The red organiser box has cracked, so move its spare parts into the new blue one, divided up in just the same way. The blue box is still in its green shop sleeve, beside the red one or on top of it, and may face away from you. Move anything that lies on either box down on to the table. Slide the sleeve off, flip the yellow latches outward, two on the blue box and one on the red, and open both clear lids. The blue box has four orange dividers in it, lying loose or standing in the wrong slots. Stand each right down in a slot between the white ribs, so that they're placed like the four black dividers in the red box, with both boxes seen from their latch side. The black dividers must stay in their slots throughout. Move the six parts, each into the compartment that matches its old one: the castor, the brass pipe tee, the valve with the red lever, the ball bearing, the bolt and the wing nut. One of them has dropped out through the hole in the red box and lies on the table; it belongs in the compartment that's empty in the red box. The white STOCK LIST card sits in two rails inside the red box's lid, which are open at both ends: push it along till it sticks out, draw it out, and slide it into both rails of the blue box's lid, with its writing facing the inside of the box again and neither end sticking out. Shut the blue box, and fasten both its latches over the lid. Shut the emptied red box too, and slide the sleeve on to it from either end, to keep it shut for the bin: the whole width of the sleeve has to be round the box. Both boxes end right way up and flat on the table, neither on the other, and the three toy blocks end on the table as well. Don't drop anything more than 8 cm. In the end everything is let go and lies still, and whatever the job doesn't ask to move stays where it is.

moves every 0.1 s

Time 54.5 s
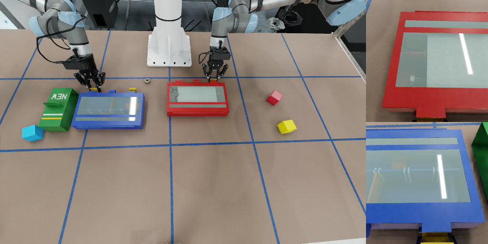C565 R400672367501588452400500498046 L552672390502588452400500497044

R499486509499500500514 L499485509498500500515
R499482511 L499482511
R499481512 L499480512
R499481512 L499480512
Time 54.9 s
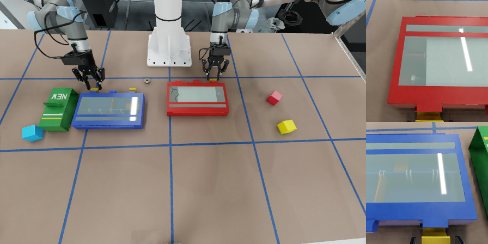C565 R400667369501588452400500498053 L552668392502587451400500497052

R505486510497500500460 L494485510498500500460
R511491508494500500460 L488491507495500500460
R517496507492500500460 L483496505493500500460
R521499505491500500490 L478499504491500500490
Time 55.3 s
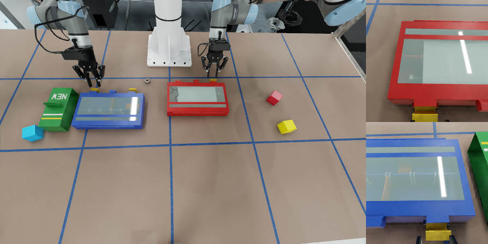C565 R401665371501586449400500498031 L550665394502586449400500497034

R524501505490500500461 L476501503490500500460
R521502504491500500477 L479502503491500500474
R521502504491500500488 L479503503491500500489
R521503504491500500488 L479503503491500500489
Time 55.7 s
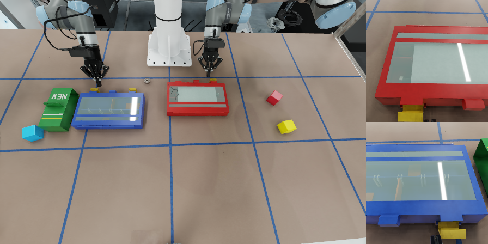C565 R407664372501582442400500498002 L544665394502582442400500497004

R521503504490500500500 L478503502490500500494
R521503504490500500500 L478503502490500500500
R521503504491500500500 L479503502491500500500
R519503504492500500500 L481502502492500500500
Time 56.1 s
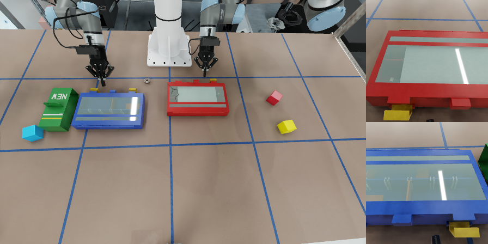C565 R412665373501577436400500498000 L539665395502577436400500497000

R517503503493500500500 L483502502493500500500
R515503503494500500500 L485502502494500500500
R514503503494500500500 L486502502494500499500
R512503503494500500500 L487502502494500499500
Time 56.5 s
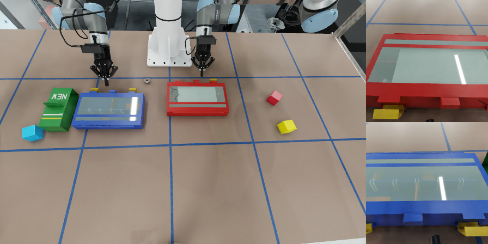C565 R415665373501573432400500498000 L536666395502573432400500497000

R511503502495500500500 L488502502495500499500
R510502502495500500500 L489502502495500500500
R510502502496500500500 L490502502496501500500
R509502502496500500500 L491502501496501500500
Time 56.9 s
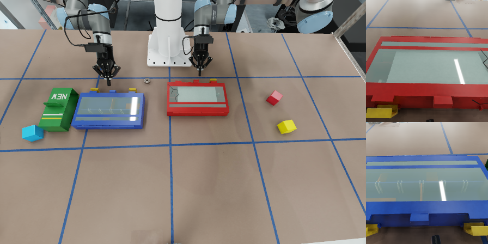C565 R418665374501570429400500498000 L533666395502570429400500497000

R508502502497500500500 L492502501497500500500
R507502502497500500500 L493502501497500500500
R507502502 L493502501
R506502502497500500500 L494502501497500500500
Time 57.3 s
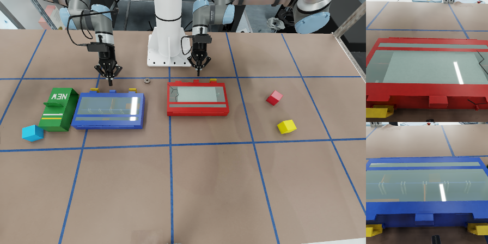C565 R420665374501568427400500498000 L531666395502568427400500497000

R506503502 L494502501
R505503502 L495502501
R505503502498500500500 L495502501498500500500
R504502502 L495502501
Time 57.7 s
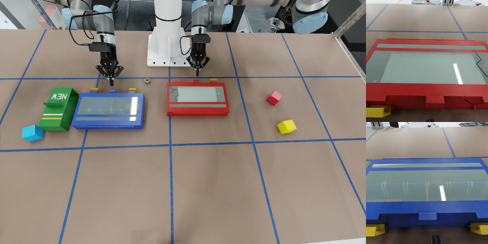C565 R421665374501567426400500498000 L530666396502567426400500497000

R504502502498500500500 L495501501498500500500
R504502502 L495501501
R505502502498499500500 L496501501498500500500
R505502501 L496502501
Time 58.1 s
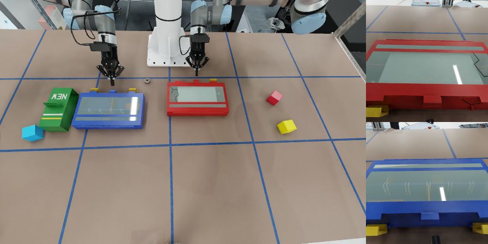C565 R422665374501566425400500498000 L529666396502566425400500497000

R505502501498500500500 L496502501498500500500
R505502501 L495502501
R504502502 L496502501
R502502502 L497501501
